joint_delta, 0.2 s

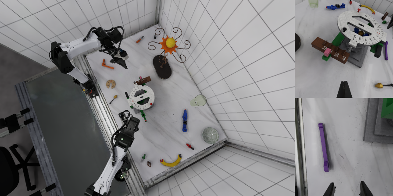R joints 39 72 57 -60 -11 -51, 176 -125 125, 6 30 -95, 100 1 6, 36. L joints 13 93 76 -70 59 71, 320 227 206, 21 -83 -53, -90 -37 22, 0. Camera 297 -149 976, 8 16 -98, 89 -45 0

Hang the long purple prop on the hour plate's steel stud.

R582520477483566571500 L503506507495511496500
